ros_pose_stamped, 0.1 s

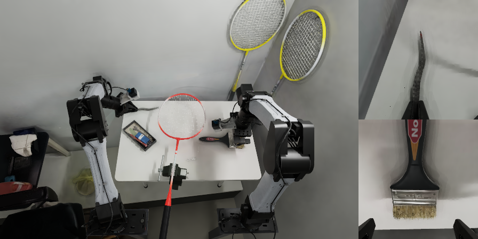R 326 -229 64, 1 0 -100, 100 -4 1, 94. L 487 219 15, 17 -72 -67, -98 -21 -3, 8. Camera -98 39 859, 53 -3 -85, -2 -100 3
right_pose: {position: {x: 0.3264, y: -0.2295, z: 0.0644}, orientation: {x: 0.720, y: 0.694, z: 0.003, w: 0.003}}
right_gripper: {position: 0.0935}
left_pose: {position: {x: 0.4873, y: 0.2187, z: 0.0150}, orientation: {x: 0.707, y: -0.580, z: 0.324, w: 0.244}}
left_gripper: {position: 0.0083}

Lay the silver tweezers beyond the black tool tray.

right_pose: {position: {x: 0.3233, y: -0.2311, z: 0.0652}, orientation: {x: 0.722, y: 0.692, z: -0.001, w: 0.000}}
right_gripper: {position: 0.0946}
left_pose: {position: {x: 0.4841, y: 0.2124, z: 0.0178}, orientation: {x: 0.705, y: -0.573, z: 0.327, w: 0.261}}
left_gripper: {position: 0.0037}
